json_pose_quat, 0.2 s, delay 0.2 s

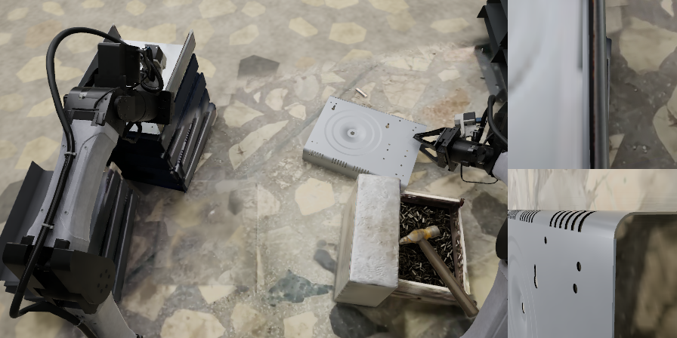R 541 -348 60, 58 67 -47, -19 -45 -87, 39. L 504 259 269, 63 -10 -77, -16 -99 0, 3. Camera 21 -2 862, 48 9 -87, 5 -100 -8
{"right": {"position": [0.541, -0.348, 0.060], "rotation": [0.466, -0.824, 0.239, -0.214], "gripper": 0.039}, "left": {"position": [0.504, 0.259, 0.269], "rotation": [0.028, 0.938, -0.076, 0.338], "gripper": 0.003}}

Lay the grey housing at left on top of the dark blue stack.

{"right": {"position": [0.559, -0.338, 0.053], "rotation": [0.461, -0.827, 0.239, -0.217], "gripper": 0.040}, "left": {"position": [0.497, 0.259, 0.260], "rotation": [0.029, 0.938, -0.076, 0.336], "gripper": 0.000}}
